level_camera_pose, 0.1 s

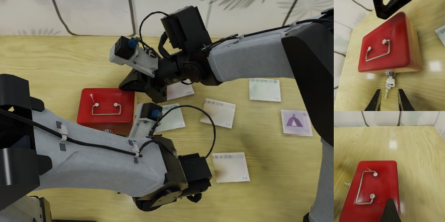R -99 523 351, -87 49 -1, -1 2 100, 0. L -111 552 235, -44 55 71, 78 63 -1, 26. Camera 604, -1 88 48, 100 1 0
R475631338413549499499502600000 L472638309456555571578563499026

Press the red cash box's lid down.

R476634337412548495495501600000 L470639309454554570576566499025
